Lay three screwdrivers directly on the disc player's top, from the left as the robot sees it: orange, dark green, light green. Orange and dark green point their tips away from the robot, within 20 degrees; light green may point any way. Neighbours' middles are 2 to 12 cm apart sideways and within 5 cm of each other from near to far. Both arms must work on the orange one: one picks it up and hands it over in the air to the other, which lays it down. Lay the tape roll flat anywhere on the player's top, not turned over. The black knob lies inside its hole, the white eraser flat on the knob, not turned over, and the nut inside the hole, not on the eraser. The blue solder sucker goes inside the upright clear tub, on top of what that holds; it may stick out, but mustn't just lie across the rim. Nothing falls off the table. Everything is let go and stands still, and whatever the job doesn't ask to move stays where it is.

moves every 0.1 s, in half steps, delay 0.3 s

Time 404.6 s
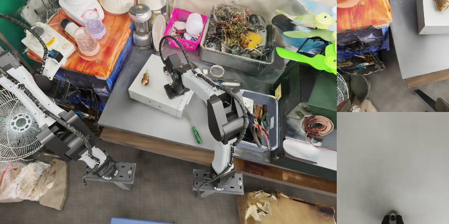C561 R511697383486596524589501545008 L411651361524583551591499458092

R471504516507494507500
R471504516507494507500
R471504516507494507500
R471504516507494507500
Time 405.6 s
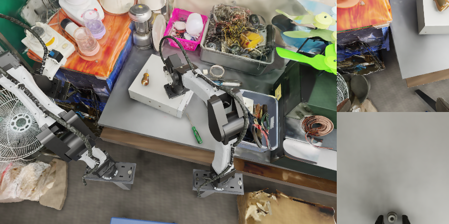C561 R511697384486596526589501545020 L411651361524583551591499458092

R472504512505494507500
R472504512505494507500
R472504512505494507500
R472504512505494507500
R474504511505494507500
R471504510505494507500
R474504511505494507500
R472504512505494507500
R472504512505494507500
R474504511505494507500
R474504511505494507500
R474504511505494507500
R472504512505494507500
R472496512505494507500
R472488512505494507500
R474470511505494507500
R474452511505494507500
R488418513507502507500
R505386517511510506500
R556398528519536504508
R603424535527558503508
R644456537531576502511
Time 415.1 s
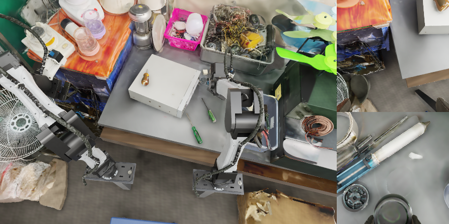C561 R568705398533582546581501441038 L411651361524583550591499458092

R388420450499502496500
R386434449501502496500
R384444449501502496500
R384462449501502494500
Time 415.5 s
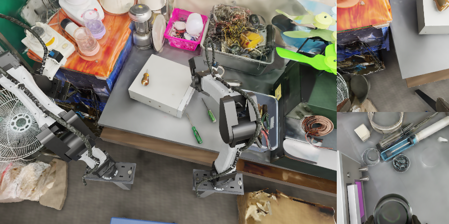C561 R545694394529583548585501447038 L411651361524583550591499458092

R385478453501504494500
R389500454498504492500
R395510455498504492500
R419506463500504492500
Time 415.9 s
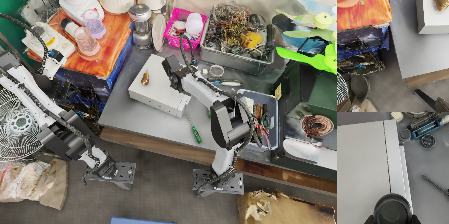C561 R521688388525582551588503452038 L411651361524583550591499458092

R442498473503506493500
R478490484503506493500
R502484491503508493500
R513484495502506491500
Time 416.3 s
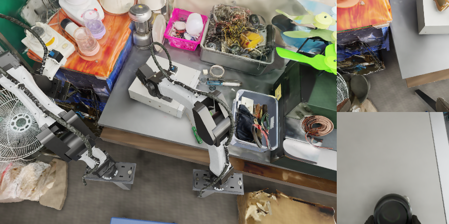C561 R503692382524583550589501455038 L411651361524583550591499458092

R516484497502504491500
R514484497502504491500
R514486497502504491500
R510486498503502493500
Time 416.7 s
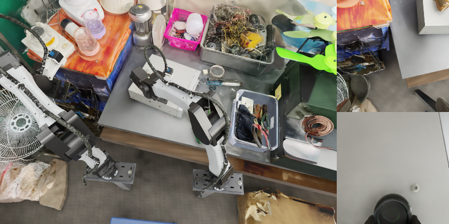C561 R501692382524583550589502454038 L411651361524583550591499458092

R508492498
R506496499
hold
hold
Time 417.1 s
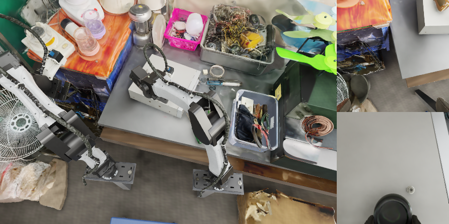C561 R502690382527582550588500452038 L411651361524583550591499458092

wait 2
R498514498
R499528496
R501536494
R501538496
R498528500
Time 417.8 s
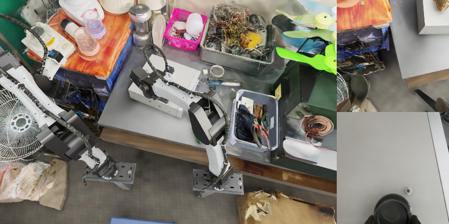C561 R503690382528582550588499452038 L411651361524583550591499458092

R494524501
R496522501
R498522498
R500522498
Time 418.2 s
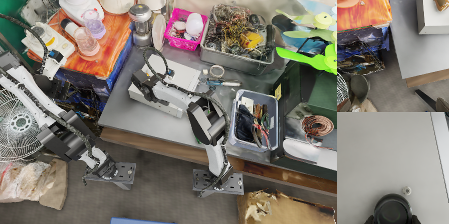C561 R504694381529582550588499452038 L411651361524583550591499458092

R499524496
R499522496
R499520496
R499518496
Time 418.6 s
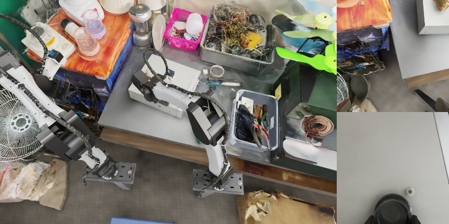C561 R503695381528582551588500452038 L411651361524583550591499458092

R501518496
R501518496
R499516496
R500510498500500500514
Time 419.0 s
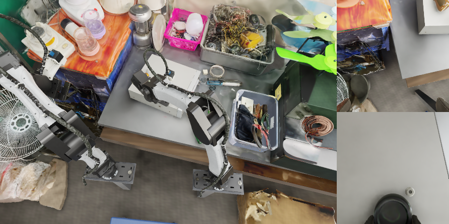C561 R503695381528581551588500452038 L411651361524583550591499458092

R498506498500500500514
R498506498500500500509
R497506496
R497506496
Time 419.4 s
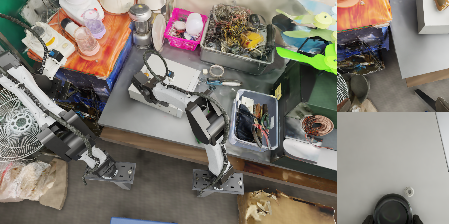C561 R504697381529581551588499452047 L411651361524583550591499458092

R497504496
R497504496
R497504496
R499504496
R499504496
R499504496
R499504496
R499504496
R499504496
R500504498
R500504498
R500504498
R500504498
R500504498
R500496498
R500488498
R498472498
R498454500
R505422505498498500500
R514390518504496501500
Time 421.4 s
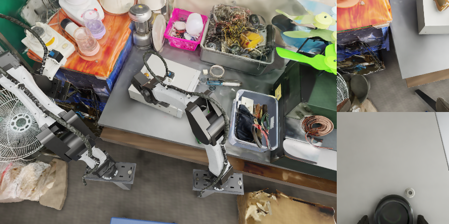C561 R503697381529581551588500452051 L411651361524583550591499458092

R549396554508486500500
R585414581510476500500
R618432605512468500495
R621440619517462503495
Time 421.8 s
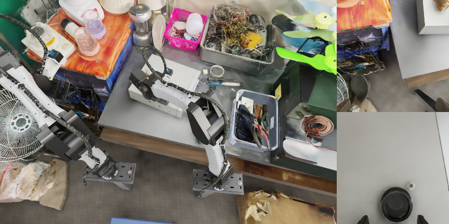C561 R502691381526584548590498456051 L411651361524583550591499458092

R603444622521454504494
R590444627525450505500
R587440630527448505495
R589438631527448505500
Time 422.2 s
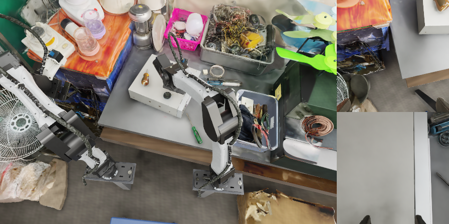C561 R521691393522586546594495465046 L411651361524583550591499458092

R591442633527448503500
R592448637525448501500
R589470631524448499495
R587486624524450499495
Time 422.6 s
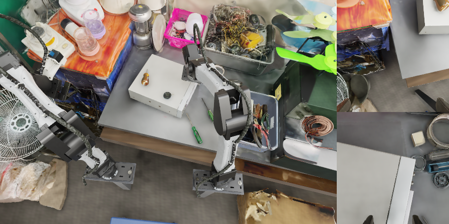C561 R538691408508586551599500485041 L411651361524583550591499458092

R566520599524460497500
R546544579524468497500
R523538557524478497500
R509526545524486497500
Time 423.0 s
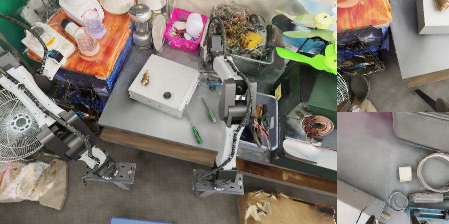C561 R555698425494585552600503507037 L411651361524583550591499458092

R510492539524494497500
R514466540524498497500
R516450540524500497500
R515450536522502498500
